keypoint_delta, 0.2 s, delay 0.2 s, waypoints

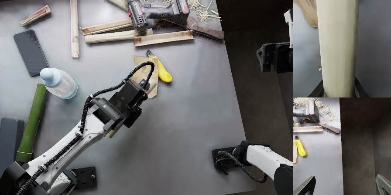R 343 637 233, -7 87 49, 99 1 13, 94. L -58 860 112, 17 97 20, 76 0 -65, 39. Camera 949, 0 99 17, 100 0 0

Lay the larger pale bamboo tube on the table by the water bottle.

R500500500 L446509530484502514492502486
